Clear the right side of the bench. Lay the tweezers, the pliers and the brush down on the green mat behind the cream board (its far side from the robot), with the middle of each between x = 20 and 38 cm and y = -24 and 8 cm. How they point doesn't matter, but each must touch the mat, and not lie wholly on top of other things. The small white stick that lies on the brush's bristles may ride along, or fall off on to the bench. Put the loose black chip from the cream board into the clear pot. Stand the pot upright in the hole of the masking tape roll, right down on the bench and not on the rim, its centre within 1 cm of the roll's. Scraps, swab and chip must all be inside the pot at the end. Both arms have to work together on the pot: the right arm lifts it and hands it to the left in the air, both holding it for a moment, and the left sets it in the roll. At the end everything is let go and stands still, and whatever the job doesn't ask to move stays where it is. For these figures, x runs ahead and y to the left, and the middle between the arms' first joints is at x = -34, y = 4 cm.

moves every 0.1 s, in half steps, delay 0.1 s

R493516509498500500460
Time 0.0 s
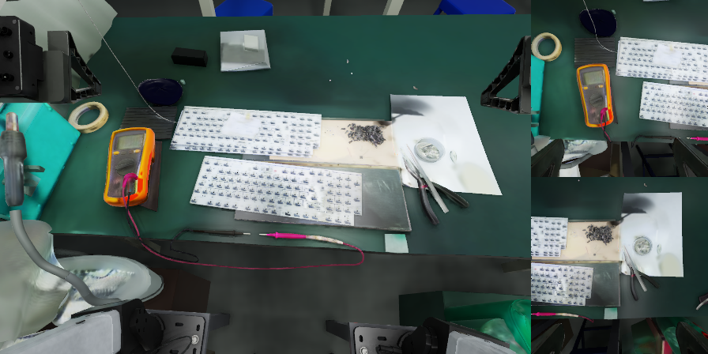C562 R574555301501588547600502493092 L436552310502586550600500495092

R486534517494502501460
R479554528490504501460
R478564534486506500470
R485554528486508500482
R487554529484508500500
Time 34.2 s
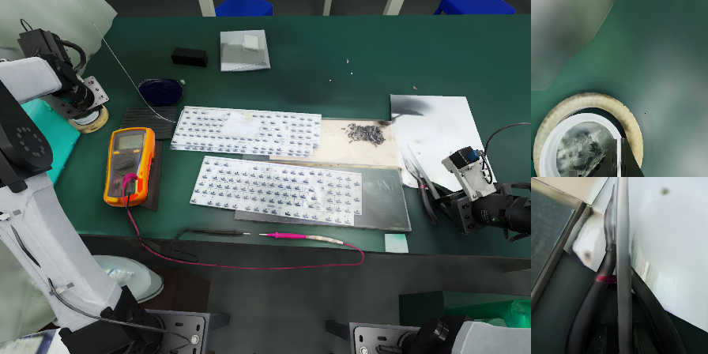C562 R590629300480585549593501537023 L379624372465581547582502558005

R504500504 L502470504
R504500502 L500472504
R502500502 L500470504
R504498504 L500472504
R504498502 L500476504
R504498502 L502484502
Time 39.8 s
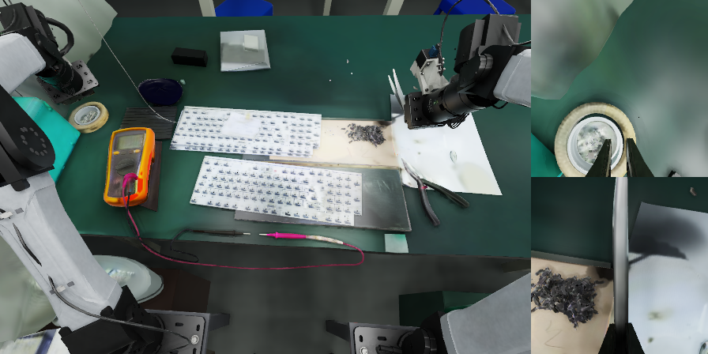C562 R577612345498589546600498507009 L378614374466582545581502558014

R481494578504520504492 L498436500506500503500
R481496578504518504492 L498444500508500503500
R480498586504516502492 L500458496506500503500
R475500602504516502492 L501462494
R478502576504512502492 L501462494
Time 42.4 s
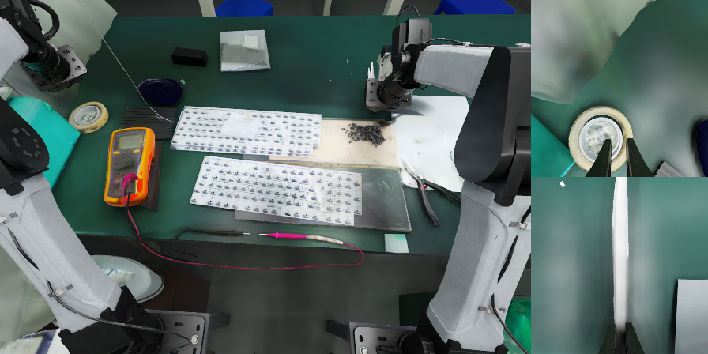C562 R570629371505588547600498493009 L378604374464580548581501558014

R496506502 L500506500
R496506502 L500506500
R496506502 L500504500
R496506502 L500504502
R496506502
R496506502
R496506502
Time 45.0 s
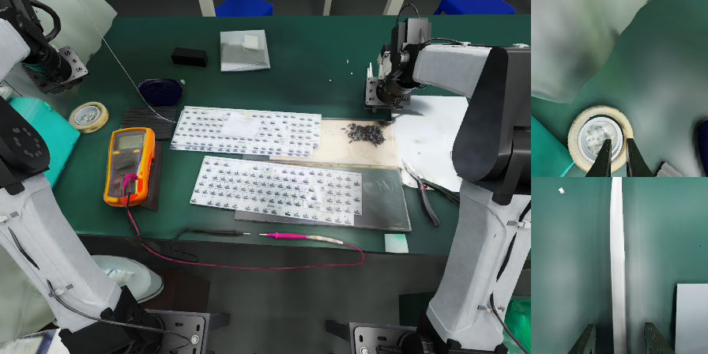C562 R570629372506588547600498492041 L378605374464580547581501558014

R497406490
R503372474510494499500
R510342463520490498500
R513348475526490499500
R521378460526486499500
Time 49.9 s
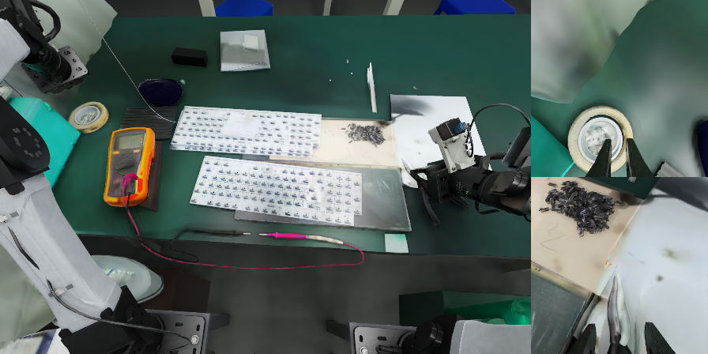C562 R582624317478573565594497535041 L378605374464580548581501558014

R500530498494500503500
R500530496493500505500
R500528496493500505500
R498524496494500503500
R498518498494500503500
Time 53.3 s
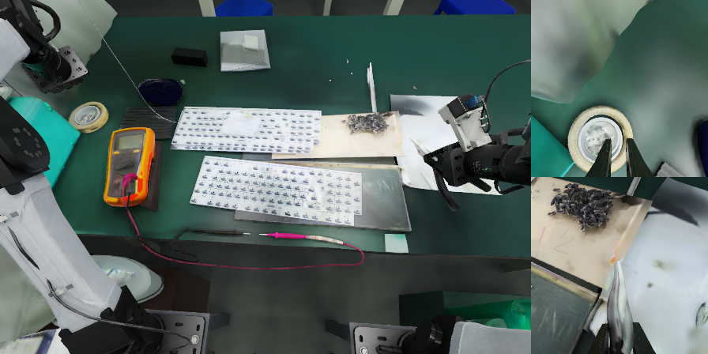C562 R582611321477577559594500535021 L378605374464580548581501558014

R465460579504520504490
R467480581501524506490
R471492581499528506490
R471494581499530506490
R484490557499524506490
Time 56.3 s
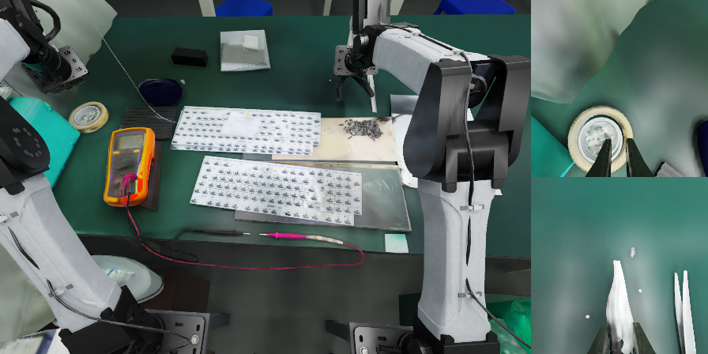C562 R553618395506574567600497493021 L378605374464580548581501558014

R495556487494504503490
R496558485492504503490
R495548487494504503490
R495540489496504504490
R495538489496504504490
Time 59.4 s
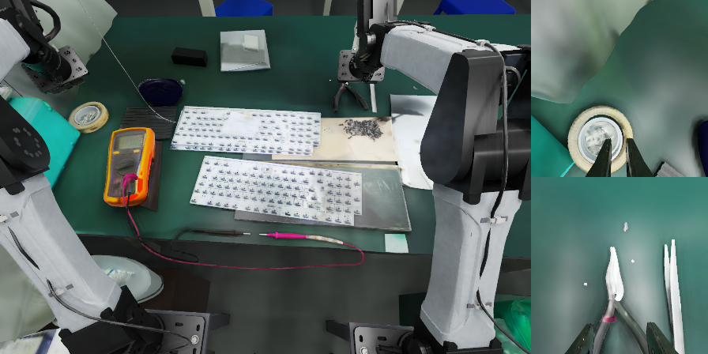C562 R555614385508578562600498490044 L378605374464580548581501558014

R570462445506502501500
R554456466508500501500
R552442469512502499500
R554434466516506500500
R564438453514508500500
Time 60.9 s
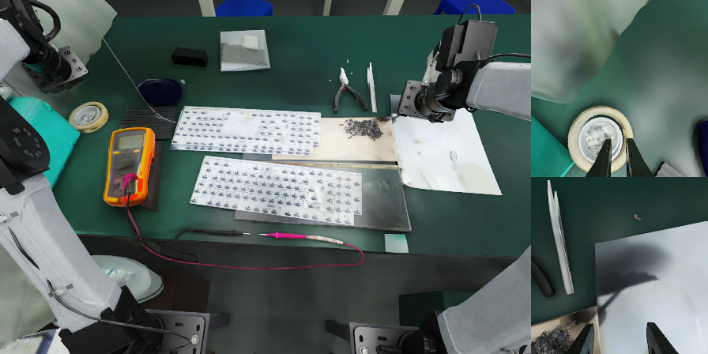C562 R585614353520580557595498470044 L378605374464580548581501558014

R563452461512520497500
R574456446512524497500
R564454465512520497500
R562454465512520497500
R565458459510520497500
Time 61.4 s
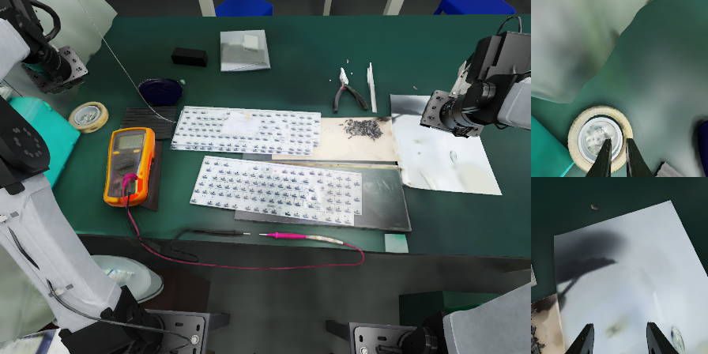C562 R595613343526580555591499459044 L378605374464580548581501558014

R575460444511524495500
R560456462511520495500
R560458462511520495500
R565460457511520495500
R577464442509524495500
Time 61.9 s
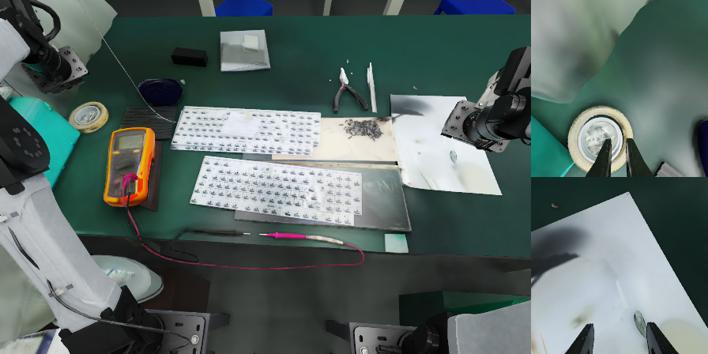C562 R605612333532580551586499448044 L378605374464580548581501558014

R561460460511518495500
R559460462511518495500
R561462454511520495500
R573462444509522495500
R557462460509518495500
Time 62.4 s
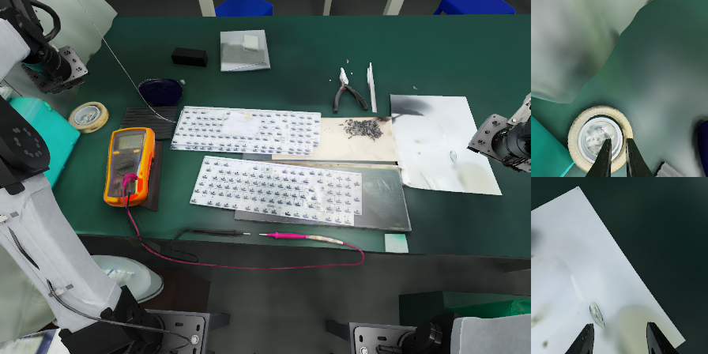C562 R616612322538580546578499437044 L378605374464580548581501558014

R557462462509516495500
R560466452509516495500
R571468439507520495500
R553468458509514495500
R551472461509510495500
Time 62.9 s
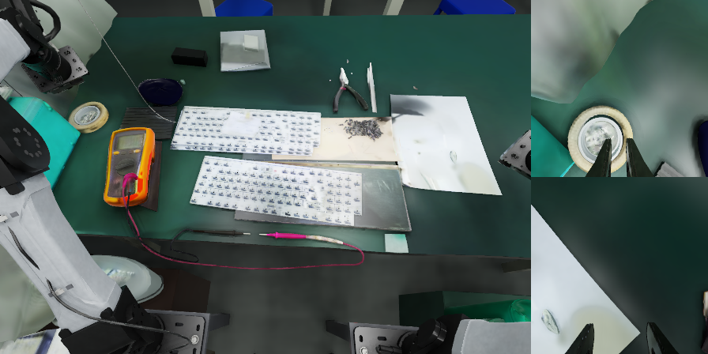C562 R627612311545580540568499427044 L378605374464580548581501558014

R553480456507510495500
R566482445507512495500
R550480463507508493500
R548492465507506493500
R548506463507504495500
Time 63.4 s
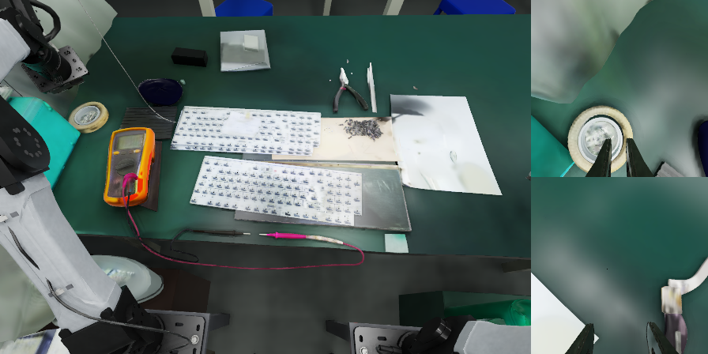C562 R637613301549579536560499420044 L378605374464580548581501558014

R551516457504506496500
R544524463
R533526471
R526520479500498500500
R524514483
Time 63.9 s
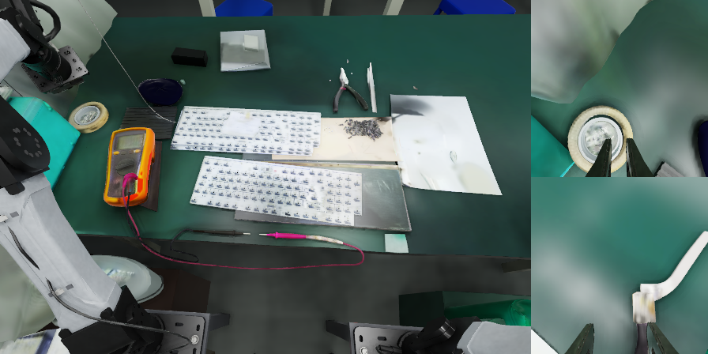C562 R645618294552578534555499417044 L378605374464580548581501558014

R521508490
R519506490
R519504492
R519504490
R519504490
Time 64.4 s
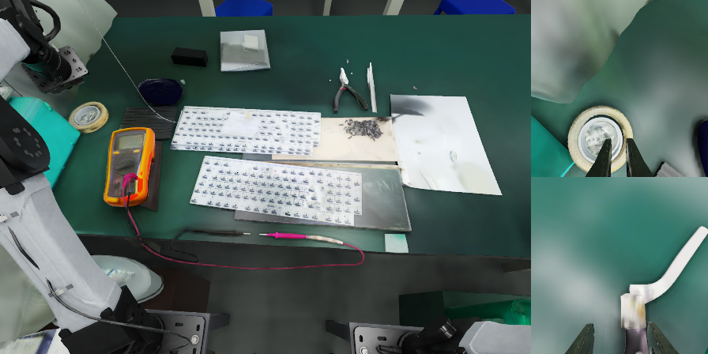C562 R647621291552579533555499417044 L378605374464580548581501558014

R519504490
R515502492
R513500495
R512496499
R512494499
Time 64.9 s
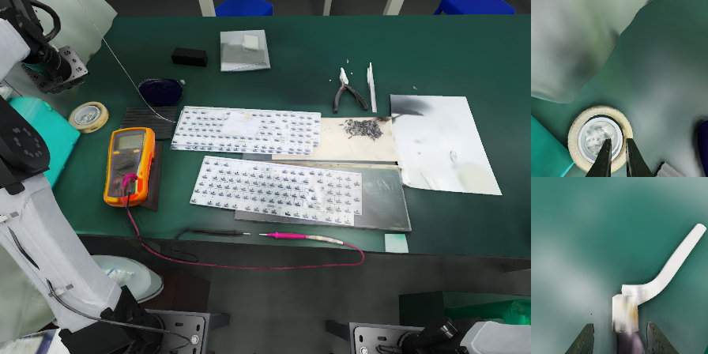C562 R648623290552579533555499417044 L378605374464580548581501558014

R512492499
R512492499
R510492501
R508494503
R506494505
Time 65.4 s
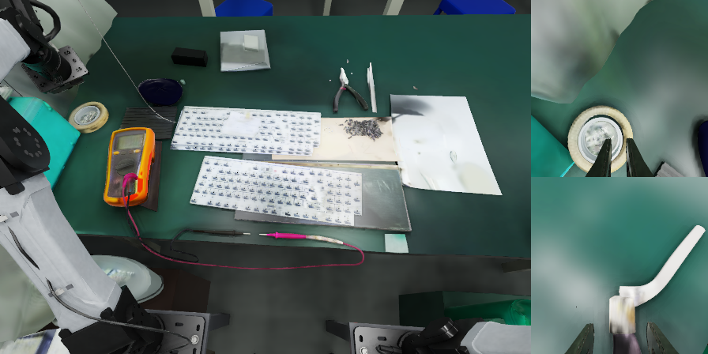C562 R649623289552578534556499417044 L378605374464580548581501558014

R506494503
R506492503
R506492503
R506492503
R506492503
R506494503
R506494503
R506494503
R504494502
R504496502
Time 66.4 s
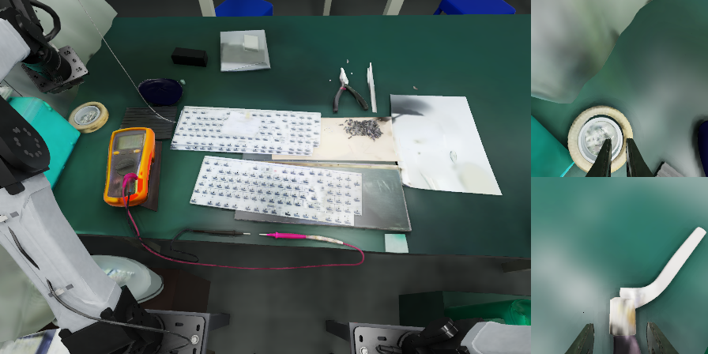C562 R649622290552578535557500418044 L378605374464580548581501558014

hold
hold
hold
hold
R498508498
R498516496498500504500
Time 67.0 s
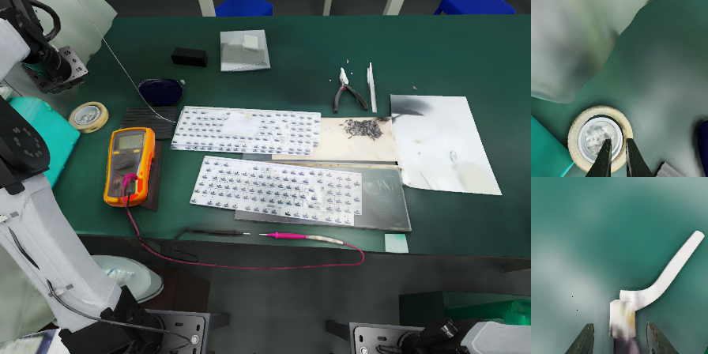C562 R650622290552578535557500418044 L378605374464580548581501558014

R495524493497500506500
R495528491497502508500
R495520493
R496518498
R496518498498500504500
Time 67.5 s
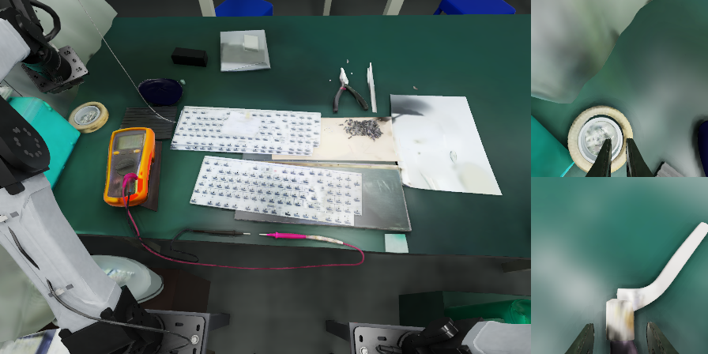C562 R650625289551579534556500417044 L378605374464580548581501558014

R494520497
R494520497
R496520498498500504500
R494518497
R494514497
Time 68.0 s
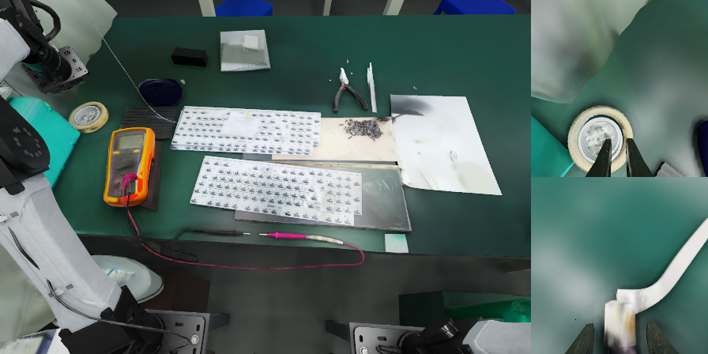C562 R650628289550580533556500417044 L378605374464580548581501558014

R496506498
R496504498
R496504498
R496504498
R496504498
R496504498
R496504498
R496504498
R496504498
R496504498
R496504500
R496504500
R498504498
R498504498
R498502500
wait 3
R498500500500500500460
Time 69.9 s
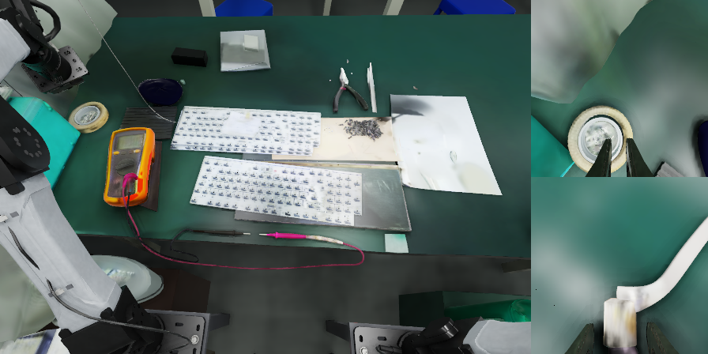C562 R649629289549581533556500417044 L378605374464580548581501558014

R500500500500500500460
R498502500500500500478
R500500500500500500477
R500500498500500500477
hold
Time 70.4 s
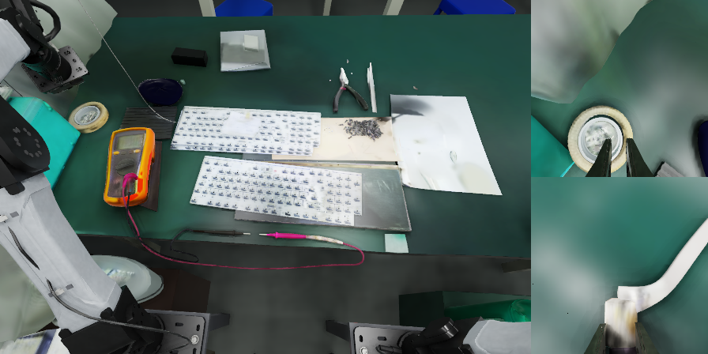C562 R649629289549581533556500417024 L378605374464580548581501558014

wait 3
R502476500
R504454500
R505412509
R506376517505502494490
R497370542509502487490
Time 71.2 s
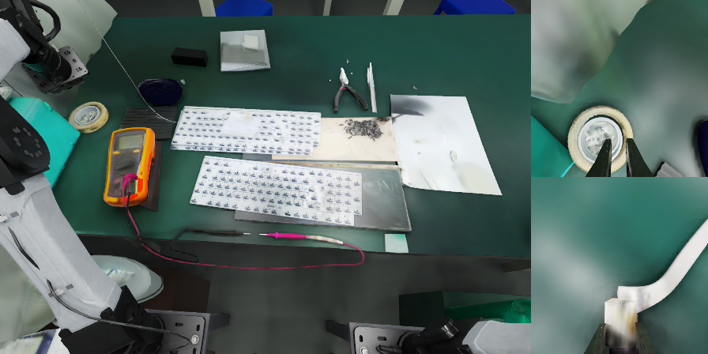C562 R646626287543586529557500418024 L378605374464580548581501558014

R489378561514502481490
R464402568510502485490
R477430546507504489490
R475442546509502489490
R468448549509498489490
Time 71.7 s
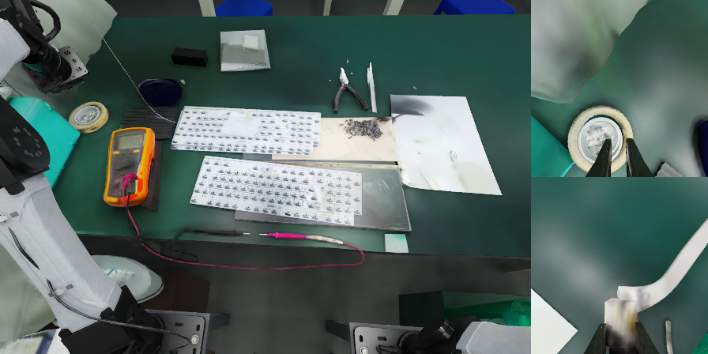C562 R639614295543585532559500419024 L378605374464580548581501558014

R449454561509490489490
R459458548507492491490
R455468541507492493490
R447474540505490492490
R432478549505484494490
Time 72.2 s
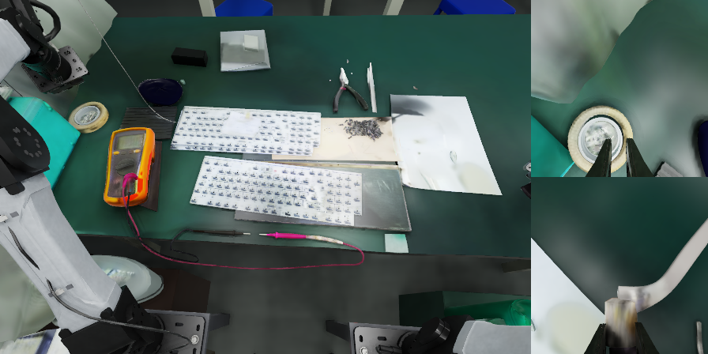C562 R631611305542583537565500424024 L378605374464580548581501558014

R448480536505488494490
R448480534505488494490
R443482538505486494490
R430480551505480494490
R447480538505486494490
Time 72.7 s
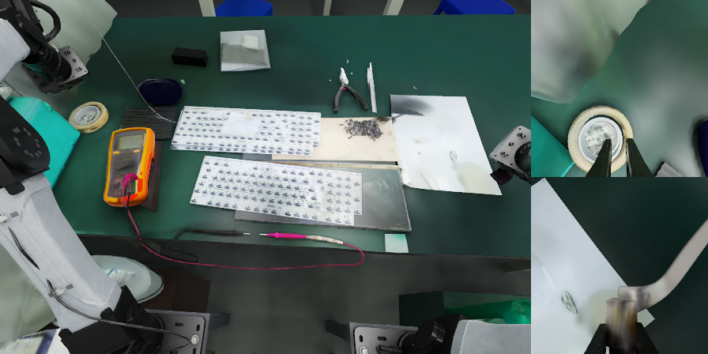C562 R618611315537583542575500434024 L378605374464580548581501558014

R448480536507484495490
R445480542507482495490
R432482551506476497490
R447482540504482496490
R449482545504480496490
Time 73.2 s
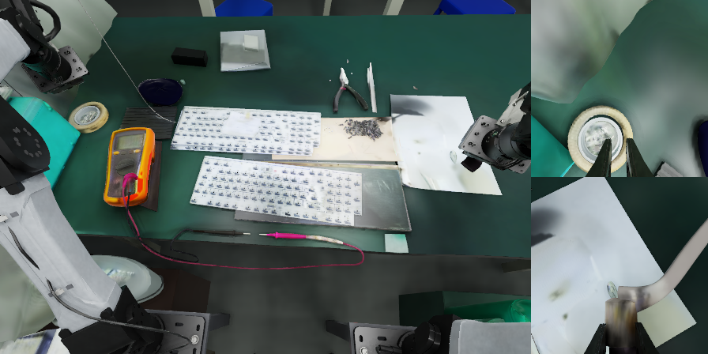C562 R606611322531583547584500445024 L378605374464580548581501558014

R442484554506476497490
R430484567506470497490
R447480559506476497490
R447474563508476497490
R442472568510472497490
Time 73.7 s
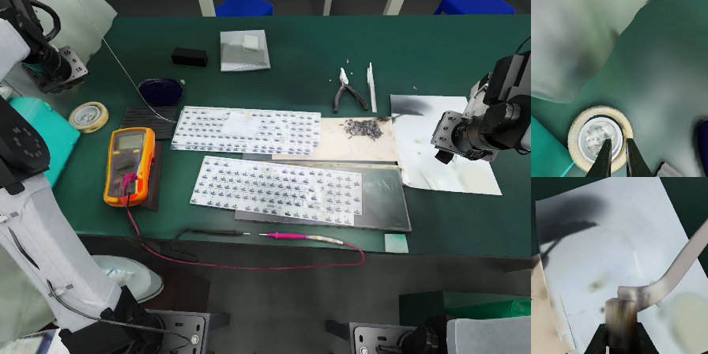C562 R594613329524583550591500458024 L378605374464580548581501558014

R427474574508468497490
R443476560508474499490
R441476562508474499490
R437476563508472499490
R424478572508468499490
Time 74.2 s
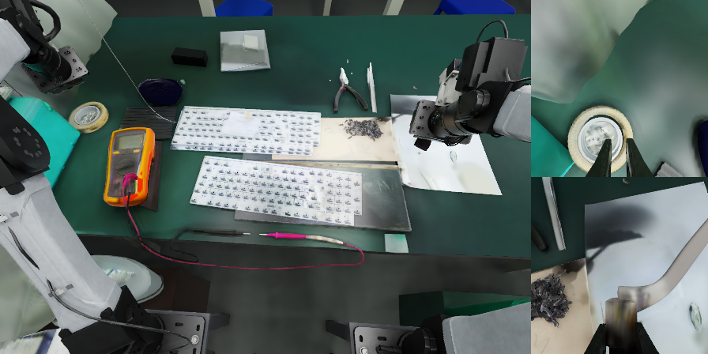C562 R583612339516583554596500473024 L378605374464580548581501558014

R439478558506474499490
R440480556506474501490
R435478559506474501490
R420480568508470501490
R434480555506474501490
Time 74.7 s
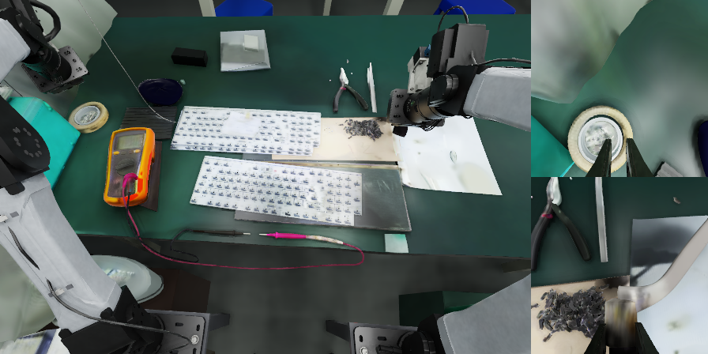C562 R572613348507583556599500488024 L378605374464580548581501558014

R434480553506474501490
R431478559506476499490
R418478567508472501490
R432480553506476501490
R434482551506478501490
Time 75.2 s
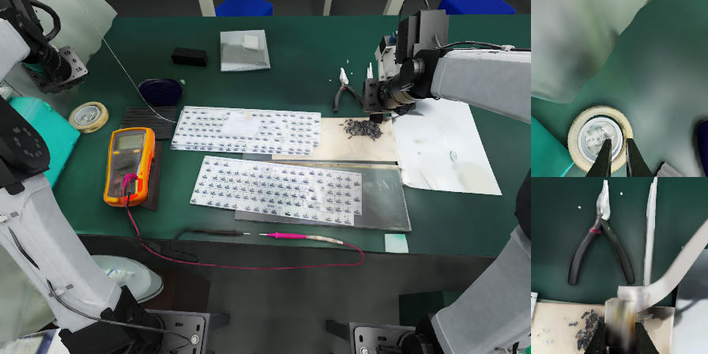C562 R559613358498583556600500504024 L378605374464580548581501558014

R431482557506480501490
R416480565508476501490
R430482551506480501490
R430482551506484501490
R429480557506490503490
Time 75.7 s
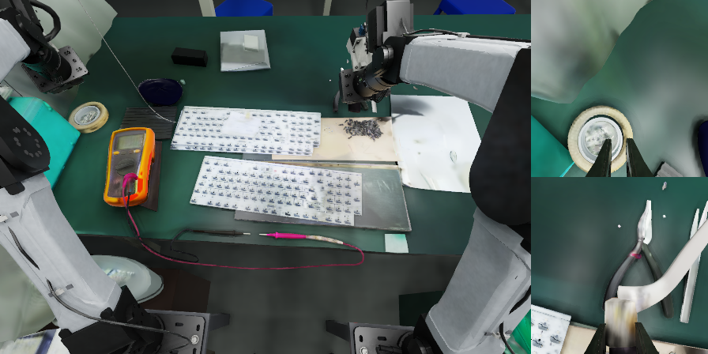C562 R547614366492583555599500515024 L378605374464580548581501558014

R418480565508490503490
R432482549506494503490
R434486547506498503490
R434488553506500503490
R427490562508502501490
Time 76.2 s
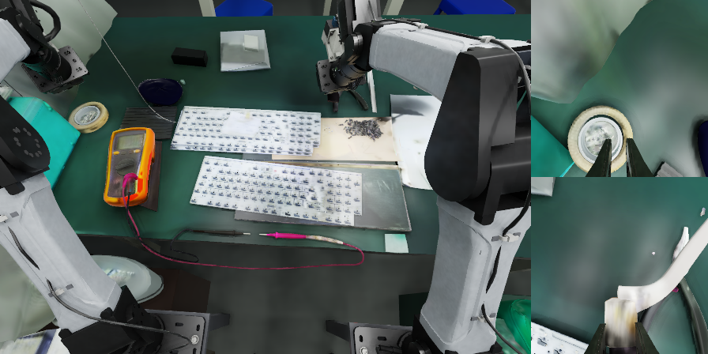C562 R535614376487583555598501522024 L378605374464580548581501558014

R441492546506502501490
R454514535506504501490
R466528532506506501490
R472536533506506501490
R477522524506504499490
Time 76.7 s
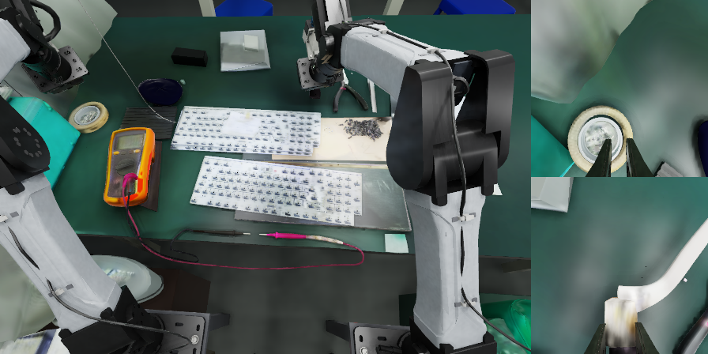C562 R526619382487583555598501522024 L378605374464580548581501558014

R480514518506502501490
R484504518508502501490
R486508517508502501490
R489518511
R489522507
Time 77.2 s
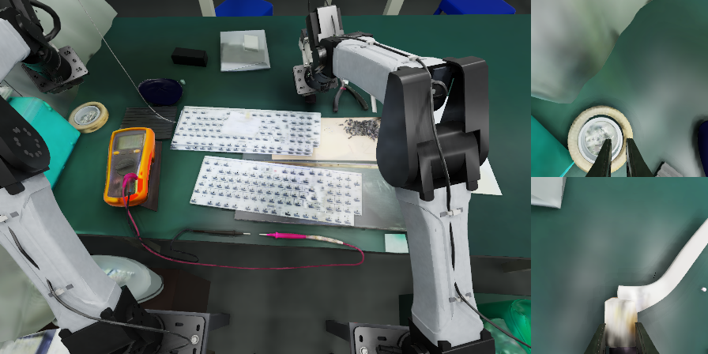C562 R524624385487582556598501522024 L378605374464580548581501558014

R490526501
R490532497
R492534495
R492536495
R492530495
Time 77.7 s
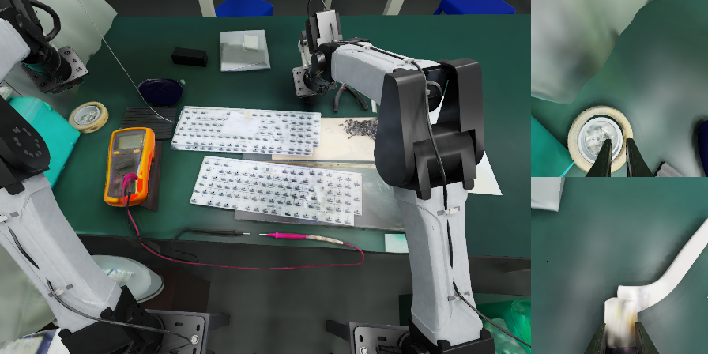C562 R524626386487580558598501522024 L378605374464580548581501558014

R493524493
R492518495
R492516495
R492514495
R492514495
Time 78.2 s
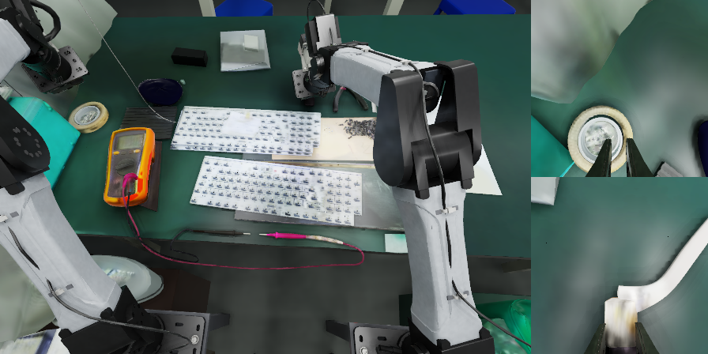C562 R524628386487581558598501522024 L378605374464580548581501558014

R492514495
R494510497
R494510497
R494510497
R494510497
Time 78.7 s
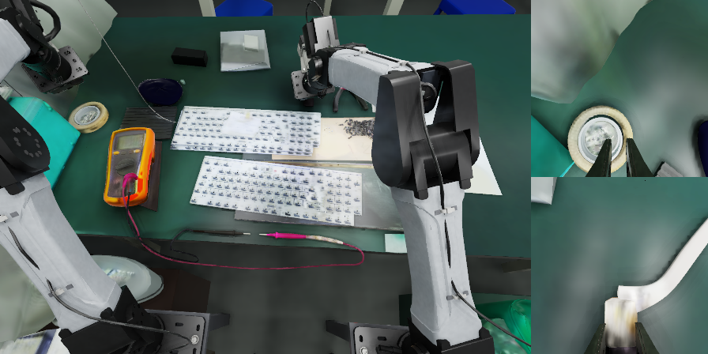C562 R524629386488581558598500520024 L378605374464580548581501558014

R494510497
R494508497
R494508497
R494508497
R496508498
R496508498
R496508498
R496508498498500500521
R496508498498500500521
R496506498498500500517
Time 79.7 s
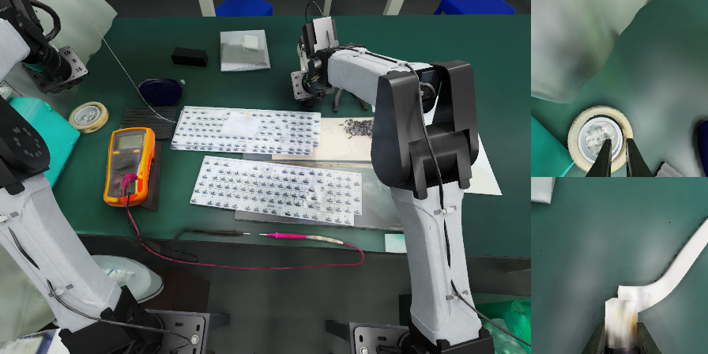C562 R523629386489581558598499520035 L378605374464580548581501558014

R498504496
R500504496
R500504496
R500488500
R498472502
R497446510
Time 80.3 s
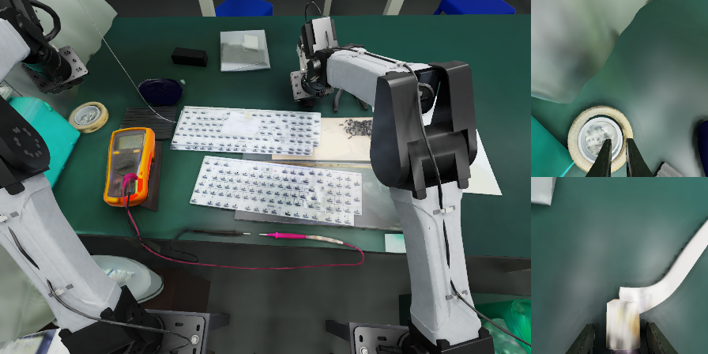C562 R523629386489581557598500519044 L378605374464580548581501558014

R498424518
R499408528510500503500
R500394536516500504500
R504402537518500504500
R505420531518500504500
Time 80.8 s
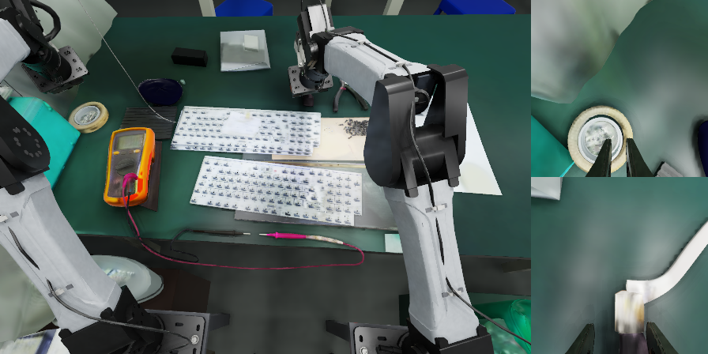C562 R522625385490585552598500520044 L378605374464580548581501558014

R508440523514500504500
R508448519512500503500
R508446519512500501500
R508446519512502501500
R510448519512502501500
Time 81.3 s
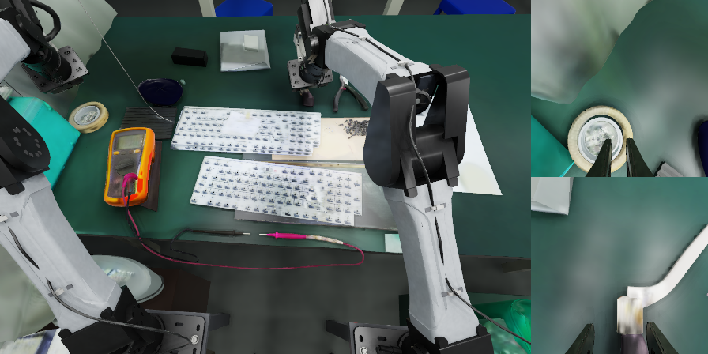C562 R521622386489584553598500521044 L378605374464580548581501558014

R509460513510502501500
R507470509506500501500
R505472507
R505472507
R506482503
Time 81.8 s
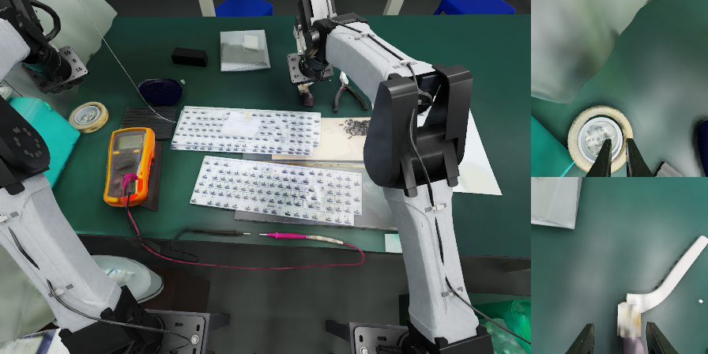C562 R521618388488582556598500521044 L378605374464580548581501558014

R506484501
R504486500
R502486500
R500486500
R498488500
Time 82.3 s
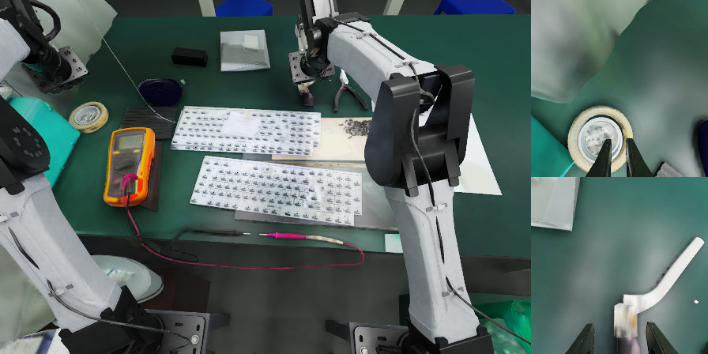C562 R522618388488582556598500521044 L378605374464580548581501558014

R500492500
R500496498
hold
R500504498
R500506498
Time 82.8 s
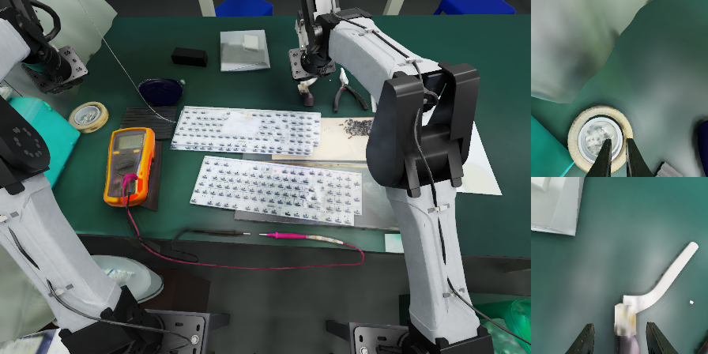C562 R522616388488581557598500521044 L378605374464580548581501558014

R498508498
R500508498
R500508498
R500508498
R500506498
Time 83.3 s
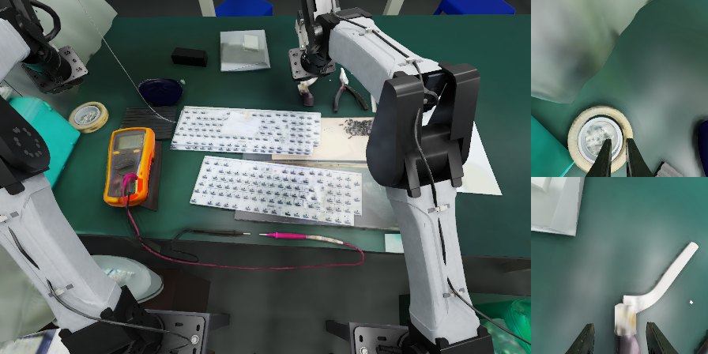C562 R522616388488581557598500521044 L378605374464580548581501558014

R500506498
R500508498
R500508498
R500506498
R500506498
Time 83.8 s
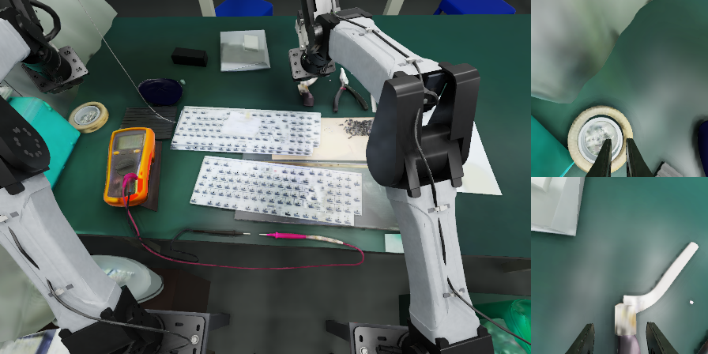C562 R522616388488581557598500521044 L378605374464580548581501558014

R500506498
R500506498
R500506498
